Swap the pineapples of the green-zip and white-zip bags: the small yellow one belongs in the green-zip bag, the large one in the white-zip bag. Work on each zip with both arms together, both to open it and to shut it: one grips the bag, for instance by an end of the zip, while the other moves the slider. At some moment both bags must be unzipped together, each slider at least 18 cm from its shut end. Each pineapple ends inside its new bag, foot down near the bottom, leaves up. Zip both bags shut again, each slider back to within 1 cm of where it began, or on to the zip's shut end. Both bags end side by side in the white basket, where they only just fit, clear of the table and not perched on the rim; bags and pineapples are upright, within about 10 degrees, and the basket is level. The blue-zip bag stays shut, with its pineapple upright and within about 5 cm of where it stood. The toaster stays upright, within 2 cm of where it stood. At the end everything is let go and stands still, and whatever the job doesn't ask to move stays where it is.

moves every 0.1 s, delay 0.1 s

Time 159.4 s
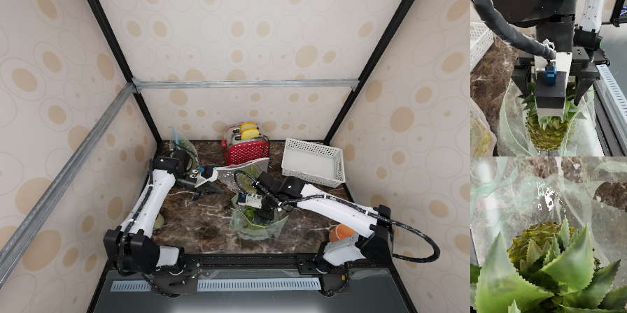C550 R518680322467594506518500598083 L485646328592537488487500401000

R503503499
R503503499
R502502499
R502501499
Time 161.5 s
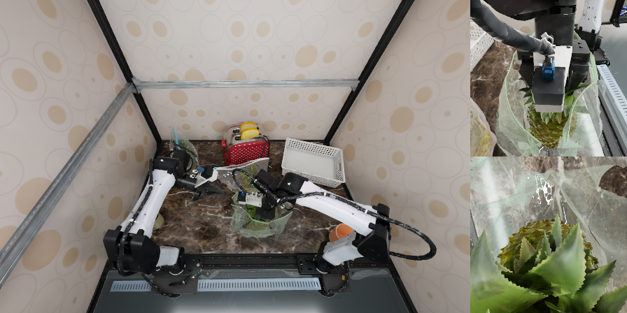C550 R520675322472596505520501598055 L485646328592537488487500401000

R501452499501504502490
R503460498501504501490 L514506498500502500500
R503465498501504501490 L528511496
R504472498501503501490 L532514496500503500500
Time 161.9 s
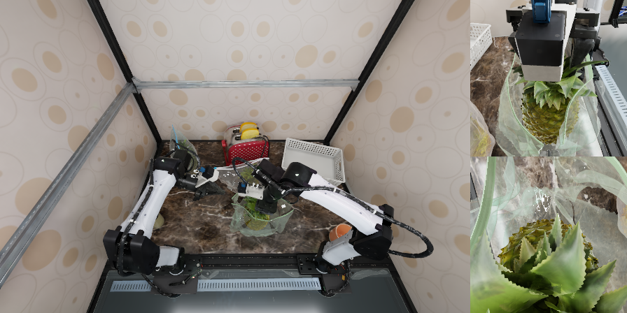C550 R519662322471595507523500597055 L487646327592537486484500401000

R502474499501503502490 L533519502
R501476500501504502490 L534522509501499500500
R500476500501504503490 L526529511
R500477501502505503490 L518529512502497500500
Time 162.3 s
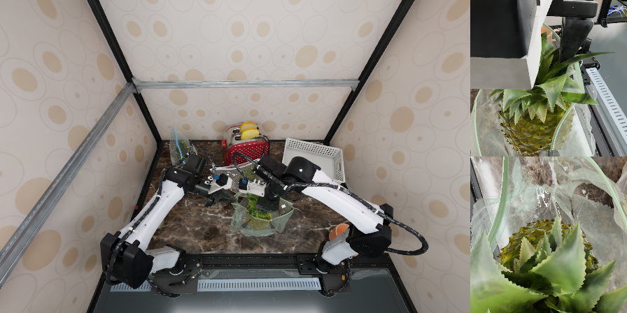C550 R520656322473596506526501596055 L498652322590537479478498402000

R500477500502505504490 L509520513503496499500
R500476500502505504490 L505510511504496499500
R502471499504508507490 L503503509505497499500
R503466499506511510490 L502503506504498499500
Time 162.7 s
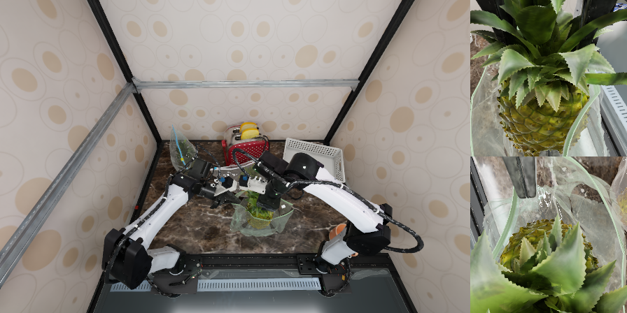C550 R520651321473596507530502595055 L501658324591537481481497402000

R507458497507515515490 L501504504
R510448495509518519490 L501506504
R513438494512516523490 L501505503
R514434494513514525490 L500503502
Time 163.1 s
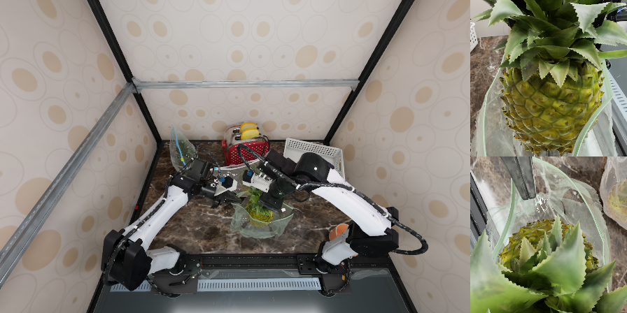C550 R521644320468594514542501591055 L501658325591537483482499402000

R511445498511511521490 L500502501
R510448499511508520490
R508447499512505520490
R509445498513503521490
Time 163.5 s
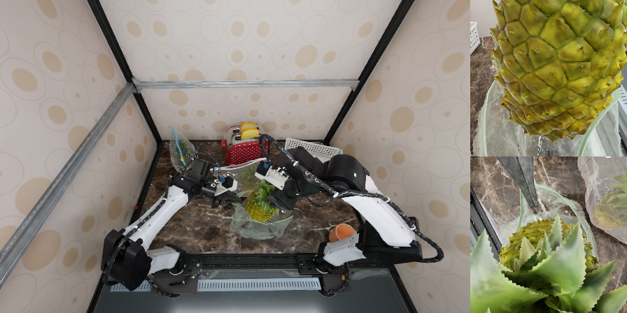C550 R525631317456586525550501587055 L501658326591537484482500402000

R514439502514503523490
R518437506514504524490
R515446508513504521490
R517460518510507516490 L492488501
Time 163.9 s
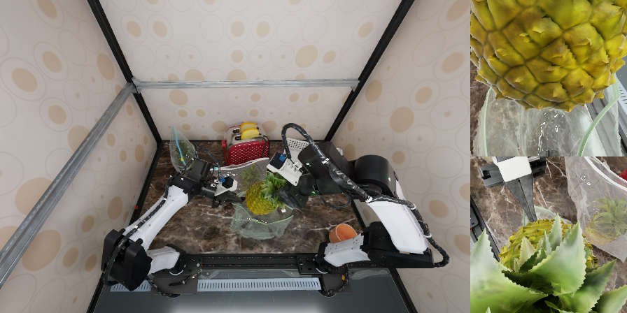C550 R529619317445577533553501585055 L501658326591537484482500402000

R519471527508508511490 L484475503
R522475536508510509490 L477463504
R514477525508506509490 L482469502
R512479523508504508490 L485477503497502501500
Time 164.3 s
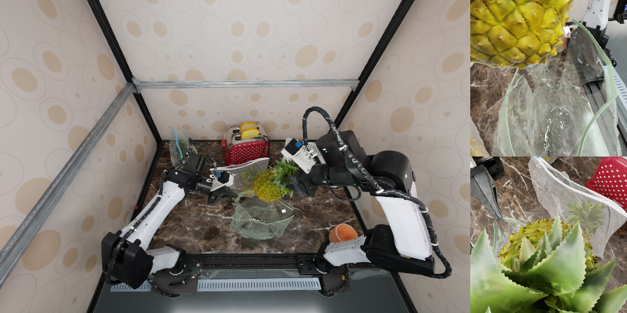C550 R537616326448574543564501577055 L497651328591539487485503401000

R513480526508505508490 L487480506495501502500
R519480536508508507490 L486474516496499502500
R512479527509505507490 L489480510
R502478514510500507490 L492487516497497504500
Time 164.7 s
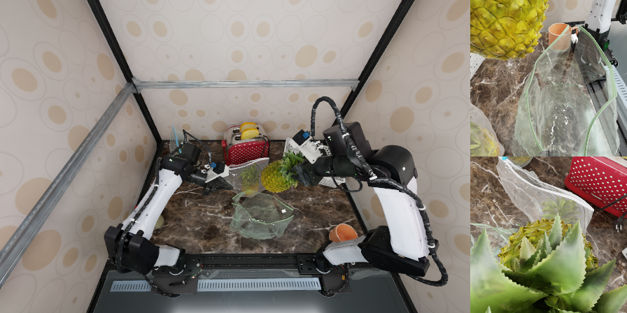C550 R544616335453574548572502569055 L493644333590541488486502401000

R496477503510496507490 L495492526497495507500
R495476501510496508490 L495491540498492510500
R496476502510497508490 L496495531498493508500
R496476502510497508490 L495497531497491508500
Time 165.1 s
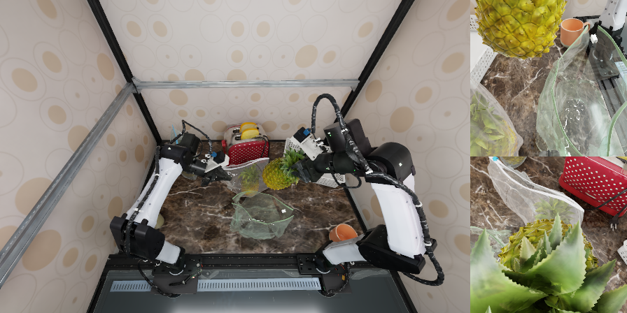C550 R545617337453574547572502569055 L492640341588546492490503401000

R496476502510498507490 L495497534496490509500
R498478503509499506490 L495493543497489510500
R499484503507500505490 L495497536497491509500
R499492503504500503490 L494500529496492508500
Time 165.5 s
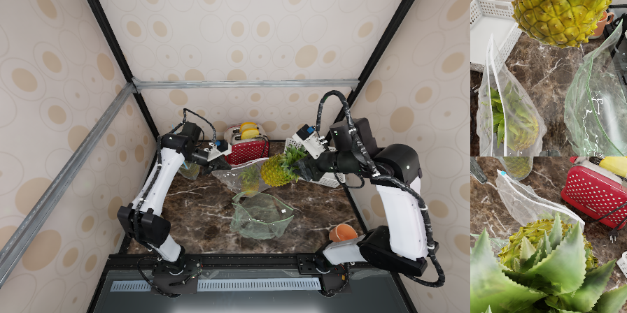C550 R544612336448569551571501571055 L492638352585553500498503400000

R499499503 L494501524495492507500
R498504503 L495499524496493506500
R498506503 L495501521496493505500
R499505502 L495502518496494505500
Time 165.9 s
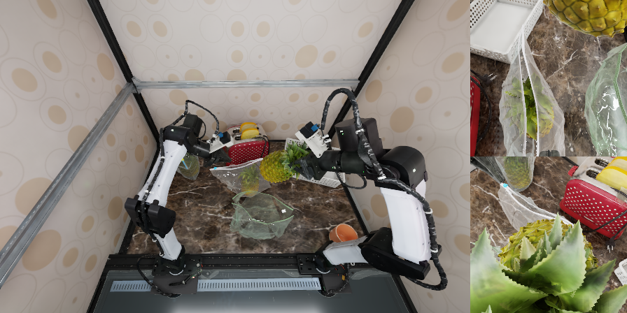C550 R544610337446565553571500571055 L491637359581559505504503400000

R500504501 L496502515496495504500
R499504501 L496501514497496503500
R500503501 L496502512497496503500
L496502512497496503500
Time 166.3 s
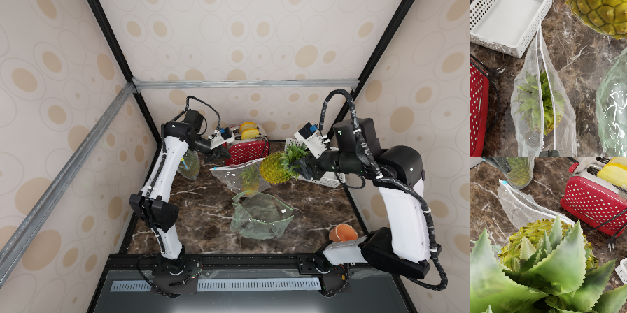C550 R544611337447566553571500571055 L491636363578562508508503400000

L497502513497496503500
L497502510497497502500
L497504507497498501500
L498504504497499501500
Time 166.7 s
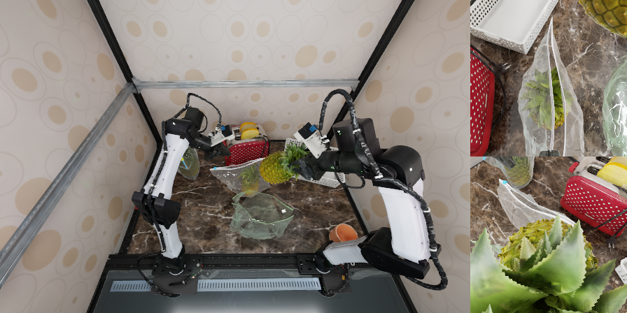C550 R544611337447567552571500571055 L491636366577564509510503401000

L498503504
L498503504
L498503504
L498503504
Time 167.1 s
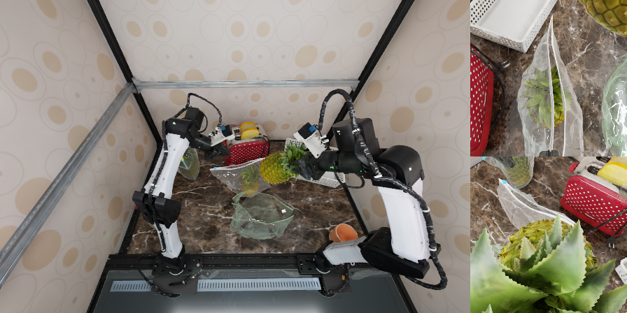C550 R544611337447567552570500571055 L490636366576564509510502401000

L499501503
hold
hold
hold
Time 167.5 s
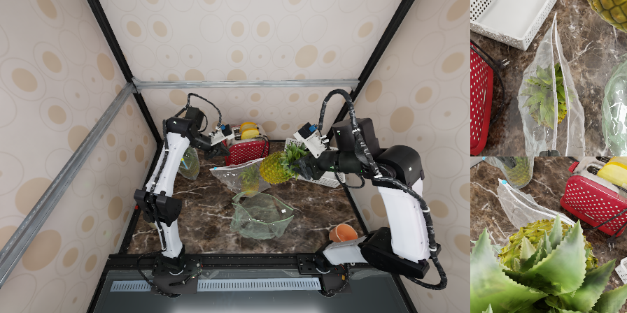C550 R544611337447567552571500571055 L490637367576564508511500401000

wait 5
L509512500500501503500
L519524500499502507500
L522530500499502509500
L525532500500502509500
L520532504501500509500
